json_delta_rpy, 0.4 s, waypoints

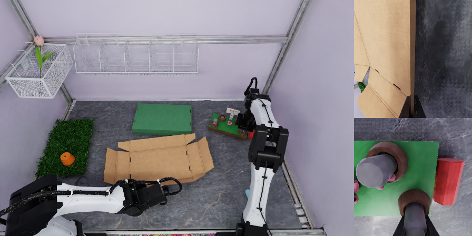R 475 -397 55, 13 -5 -99, -37 -93 0, 21. L 195 95 38, 63 10 -77, -76 -10 -64, 2. Camera -128 -54 864, 65 -1 -76, -1 -100 0

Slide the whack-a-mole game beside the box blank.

{"right": {"position": {"x": -48.4, "y": 0.6, "z": 5.5}, "rotation": {"roll": 0.2, "pitch": 0.4, "yaw": 7.1}, "grip": 0.00}, "left": {"position": {"x": -42.0, "y": -5.0, "z": 10.3}, "rotation": {"roll": -2.2, "pitch": 18.5, "yaw": -4.5}, "grip": 0.00}}
